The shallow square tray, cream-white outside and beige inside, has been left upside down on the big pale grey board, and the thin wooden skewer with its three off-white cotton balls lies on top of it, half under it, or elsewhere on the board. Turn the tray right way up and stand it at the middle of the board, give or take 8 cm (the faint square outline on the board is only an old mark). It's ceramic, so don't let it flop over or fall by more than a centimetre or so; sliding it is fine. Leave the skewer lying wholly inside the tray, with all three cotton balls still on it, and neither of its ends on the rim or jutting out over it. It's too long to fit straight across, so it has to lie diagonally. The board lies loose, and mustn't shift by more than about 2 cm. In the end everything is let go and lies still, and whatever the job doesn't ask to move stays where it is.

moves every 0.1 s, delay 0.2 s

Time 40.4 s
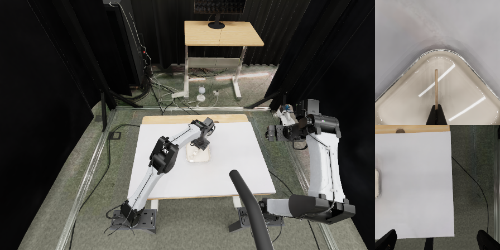C551 R606646356501589545600499499095 L525717381510599511575500434001

L500508498
L501507498
L500507498
L500506498
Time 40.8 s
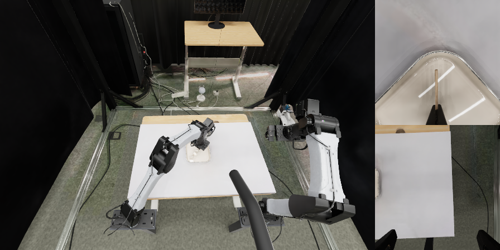C551 R606646356501589545600499499095 L525718381510599512575500434001

L500504498
hold
hold
hold
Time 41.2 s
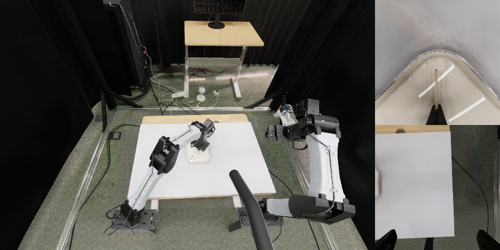C551 R606646356501589545600499499095 L525719380510599511575500434001

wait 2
L500499500500499500521
L500499500500499500521
L500499500500499500515
hold
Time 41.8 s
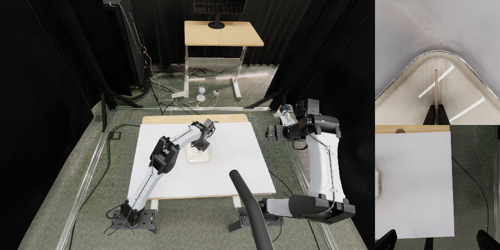C551 R606646356501589545600499499095 L525719380510599511575500434013

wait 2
L500494500
L500489500
L499476500
L499462501
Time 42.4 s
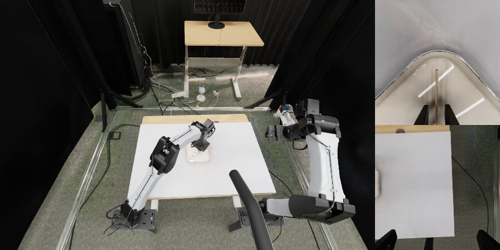C551 R606646356501589545600499499095 L525719380509599511576500435021

L492452499
L482448496
L464447491
L453440489
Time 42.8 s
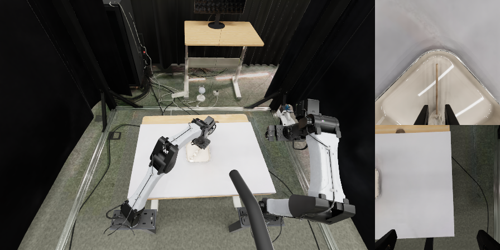C551 R606646356501589545600499499095 L525713380509599511576500435021

L445440490502501498500
L446444493503501497500
L460457494503502498500
L472469493501503498500
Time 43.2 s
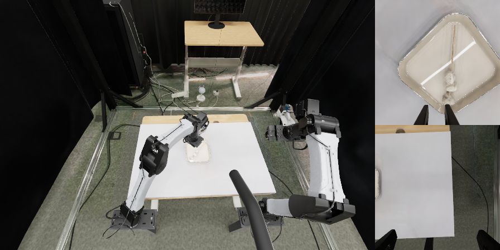C551 R606646356501589545600499499095 L511700377507599510577501436021

L486480495501503498500
L492486495500503498500
L497486495501503498500
L498484497501502497500
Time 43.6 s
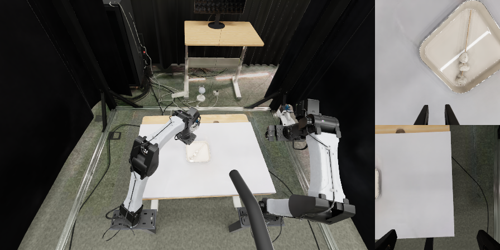C551 R606646356501589545600499499095 L503694376507599510577501436021

L498484497501502497500
L498484497501502497500
L498485498502501497500
L499489500502501498500
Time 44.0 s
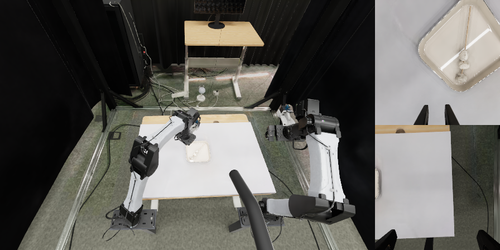C551 R606646356501589545600499499095 L503693375507599510576501434021

L499495500
hold
L500504500
L500504500
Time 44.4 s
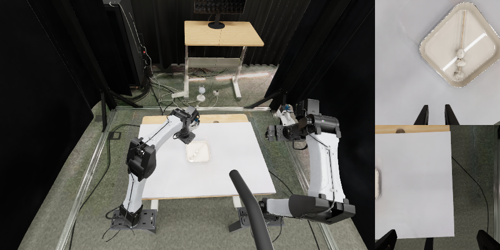C551 R606646356501589545600499499095 L502689375510599512575501434021

L500504501
L500504501
L500503501
L500504501
L500503500
L500503500
L500503500
L500503501
L500503501
L500503500
L500503500
L500502500
L500502501
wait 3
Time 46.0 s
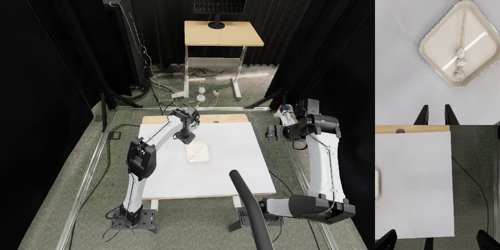C551 R606646356501589545600499499095 L502690375509599511575500434021

hold
hold
hold
hold
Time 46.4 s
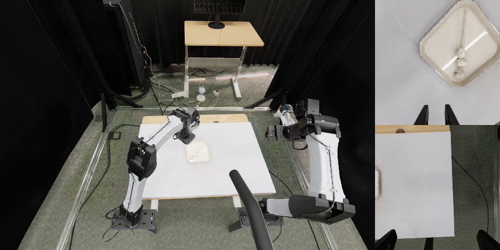C551 R606646356501589545600499499095 L502690375509599511575500434021

hold
hold
hold
hold
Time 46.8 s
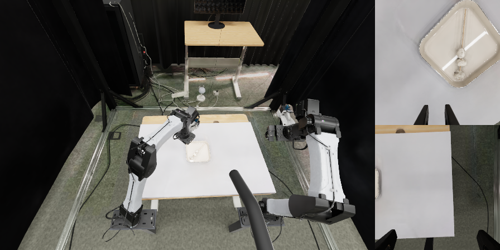C551 R606646356501589545600499499095 L502690375509599511575500434021

hold
hold
hold
hold
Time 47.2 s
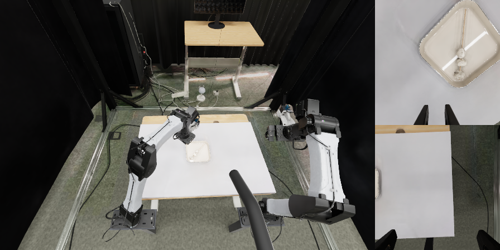C551 R606646356501589545600499499095 L502690375509599511575500434021

done
